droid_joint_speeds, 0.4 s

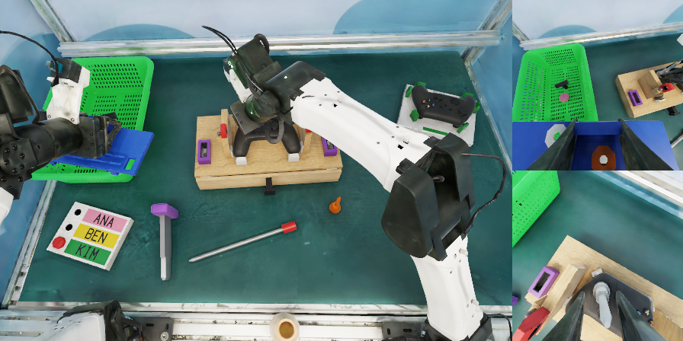R joints 40 129 118 -45 3 5, 442 58 139, 46 32 -83, 56 -83 0, 40. L joints 9 69 65 -40 15 14, 343 317 246, 73 -14 -67, -19 -98 0, 52. Camera 2 6 708, 47 5 -88, 2 -100 -5

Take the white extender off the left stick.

[0.00, -0.01, -0.01, 0.00, 0.00, 0.00, 0.55, 0.00, 0.00, 0.00, 0.00, 0.00, 0.00, 0.49]
